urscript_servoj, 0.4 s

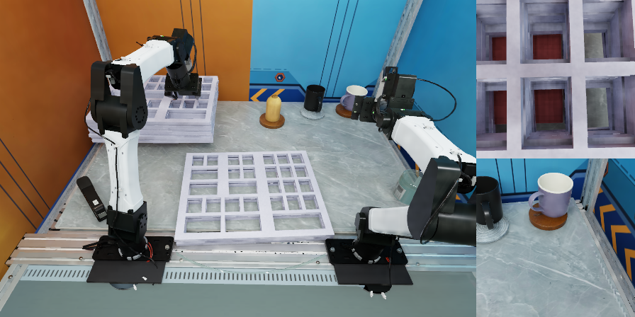R joints -8 55 43 -12 6 0, 334 -369 241, 89 -23 -39, -23 -97 4, 93. L joints -13 109 105 -56 -5 -10, 469 214 193, 51 -2 -86, -2 -100 1, 70. Camera -385 33 676, 74 0 -67, 1 -100 1
servoj([-0.1367, 0.9544, 0.7473, -0.2013, 0.1099, 0.0004]) # right
rq_move(0) # right
servoj([-0.2221, 1.9089, 1.8380, -0.9749, -0.0888, -0.1821]) # left
rq_move(62) # left

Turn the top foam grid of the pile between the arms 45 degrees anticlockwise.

servoj([-0.3971, 1.7772, 1.6634, -0.9509, -0.2083, -0.3697]) # left
rq_move(61) # left
